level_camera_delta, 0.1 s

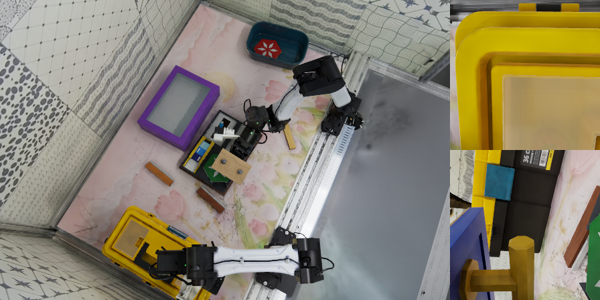R 20 1081 298, -54 12 -84, -11 97 21, 11. L -74 999 -56, -6 97 -25, -89 6 46, 87. Camera 1189, 0 95 31, 100 0 0

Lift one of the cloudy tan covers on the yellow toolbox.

R500500500500500500489 L500501500500500500501
